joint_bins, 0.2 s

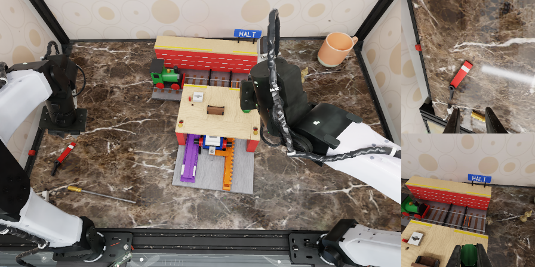R joints 42 78 61 -14 32 17, 360 -109 251, 88 8 -47, 9 -100 1, 18. L joints 7 99 73 -67 -20 0, 289 399 97, -10 33 -94, 10 -94 -34, 28. Camera -3 5 702, 43 3 -90, 1 -100 -3

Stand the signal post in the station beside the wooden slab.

128 128 128 128 128 128 0 145 128 124 123 132 139 78
